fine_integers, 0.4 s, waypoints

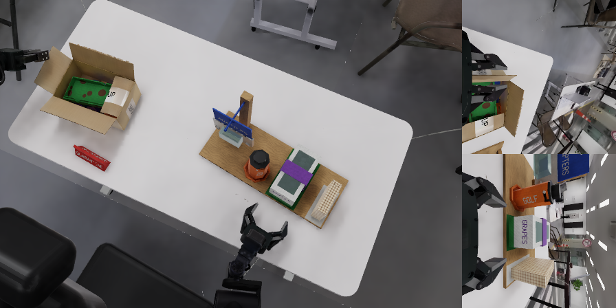R 453 -305 46, 96 -5 -27, -5 -100 0, 93. L 508 509 182, 73 -19 -66, 12 -91 40, 29. Camera 188 -314 1340, 27 15 -95, 49 -87 0
45332,-30481,4584,24747,-709,18860,9332,50839,50939,18237,25656,3830,10846,2932

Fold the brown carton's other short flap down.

45352,-30470,4584,24741,-730,18864,9387,51039,50646,16487,25564,3811,10936,3108
